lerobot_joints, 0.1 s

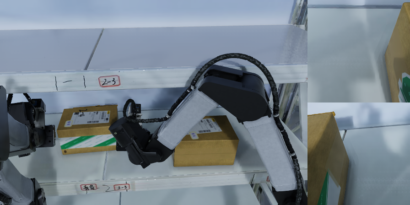R joints 68 121 63 25 53 37, 307 88 69, 93 16 -32, 12 -98 -17, 0. L joints 15 67 15 19 9 8, 314 367 70, 84 6 -54, 5 -100 -3, 0. Camera -346 50 573, 86 -6 -51, -7 -100 0
{"right_j1.pos": 68.1, "right_j2.pos": 121.0, "right_j3.pos": 63.0, "right_j4.pos": 25.3, "right_j5.pos": 53.3, "right_j6.pos": 37.4, "right_grip.pos": 0, "left_j1.pos": 15.5, "left_j2.pos": 67.0, "left_j3.pos": 15.4, "left_j4.pos": 18.8, "left_j5.pos": 9.4, "left_j6.pos": 8.0, "left_grip.pos": 0}

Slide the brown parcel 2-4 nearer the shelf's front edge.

{"right_j1.pos": 68.5, "right_j2.pos": 123.4, "right_j3.pos": 64.5, "right_j4.pos": 25.5, "right_j5.pos": 56.5, "right_j6.pos": 37.6, "right_grip.pos": 0, "left_j1.pos": 15.3, "left_j2.pos": 68.5, "left_j3.pos": 16.6, "left_j4.pos": 18.0, "left_j5.pos": 12.9, "left_j6.pos": 6.9, "left_grip.pos": 0}
